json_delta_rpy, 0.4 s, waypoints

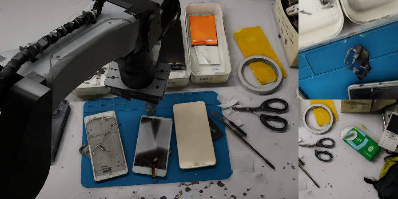R 272 -277 322, 48 0 -87, 0 -100 0, 93. L 341 52 73, 4 -1 -100, -25 -97 0, 44. Camera -4 5 704, 48 4 -88, 1 -100 -4

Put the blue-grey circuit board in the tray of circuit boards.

{"left": {"position": {"x": 16.8, "y": -12.9, "z": -53.4}, "rotation": {"roll": 0.0, "pitch": 0.3, "yaw": 1.5}, "grip": 0.46}}
